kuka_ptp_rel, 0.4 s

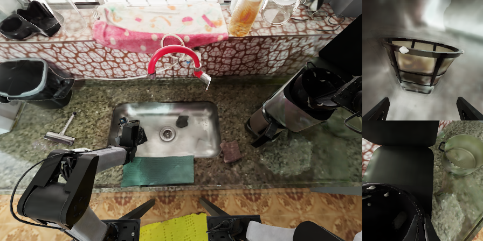R joints -33 100 116 -61 4 9, 376 -489 343, 56 -43 -71, -66 -74 -7, 8. L joints -10 118 46 15 -19 -25, 404 216 -53, 56 23 -80, 34 -94 -4, 91. Camera 172 -26 679, 39 -2 -92, -3 -100 1

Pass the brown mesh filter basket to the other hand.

R: PTP_REL {A1 -0.05, A2 -0.03, A3 0.04, A4 -0.09, A5 -0.16, A6 -0.12}
R: GRIP(0.0)
L: PTP_REL {A1 0.42, A2 0.93, A3 0.40, A4 0.75, A5 0.22, A6 0.29}
L: GRIP(91.3)
